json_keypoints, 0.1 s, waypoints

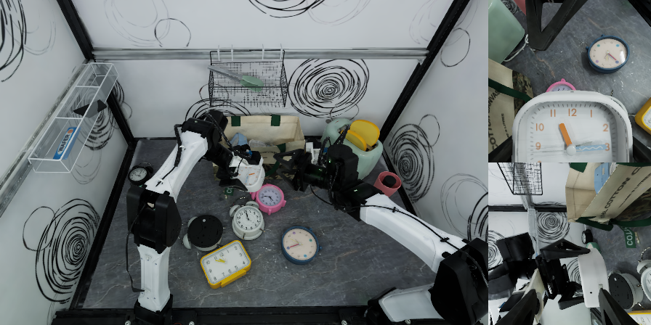R 363 -39 287, 56 80 -24, -10 -23 -97, 63. L 368 53 229, -7 -69 -72, -93 31 -20, 91. Camera -126 74 886, 64 -1 -77, -1 -100 0
{"right": {"points": [296.1, -134.8, 315.8, 366.7, -29.8, 326.9, 358.8, -48.9, 246.3]}, "left": {"points": [376.6, 135.9, 314.7, 316.5, 69.5, 217.5, 419.3, 35.6, 239.9]}}

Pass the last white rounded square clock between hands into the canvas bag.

{"right": {"points": [269.8, -132.7, 297.7, 345.8, -31.8, 312.7, 351.4, -59.3, 233.5]}, "left": {"points": [374.9, 136.4, 315.7, 322.3, 67.4, 220.2, 410.8, 38.4, 239.9]}}
